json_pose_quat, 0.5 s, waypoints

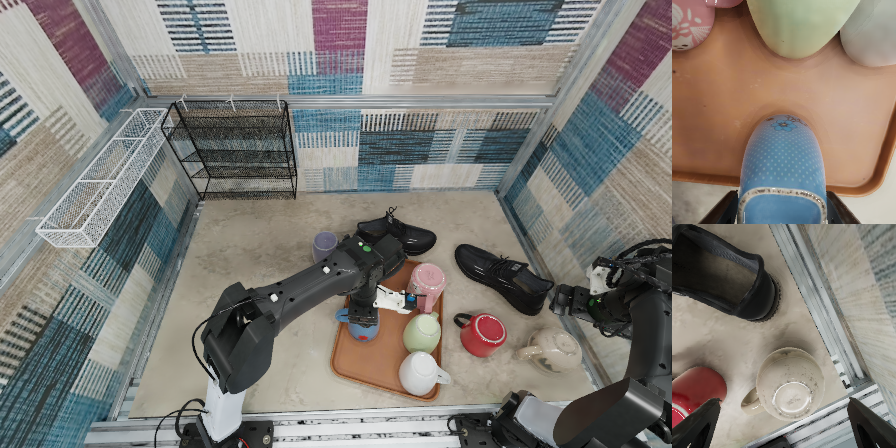R 192 -476 164, 25 -17 -95, -47 -88 3, 92. L 241 -19 103, -3 -13 -99, -98 18 1, 60. Camera -46 55 799, 63 -1 -77, -3 -100 -1
{"right": {"position": [0.192, -0.476, 0.164], "rotation": [0.053, 0.960, -0.235, 0.143], "gripper": 0.092}, "left": {"position": [0.241, -0.019, 0.103], "rotation": [0.052, 0.640, -0.766, 0.039], "gripper": 0.060}}

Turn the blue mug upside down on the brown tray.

{"right": {"position": [0.195, -0.397, 0.170], "rotation": [0.006, 0.996, 0.034, 0.077]}, "left": {"position": [0.243, -0.020, 0.105], "rotation": [0.063, 0.632, -0.771, 0.044], "gripper": 0.026}}
